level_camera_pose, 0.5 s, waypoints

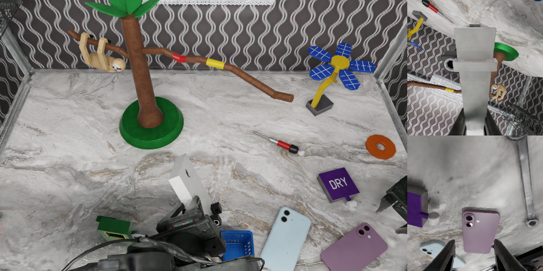R 402 637 227, -14 99 -2, 55 6 -83, 47. L -18 482 194, 5 47 88, -90 41 -17, 20. Camera 714, 1 82 57, 100 -1 0
R601659307486599498555506417047 L495620299505547588410541483020

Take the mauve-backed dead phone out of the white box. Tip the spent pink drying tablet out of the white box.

R596654309491600499583507445045 L501627304524570567425557468000
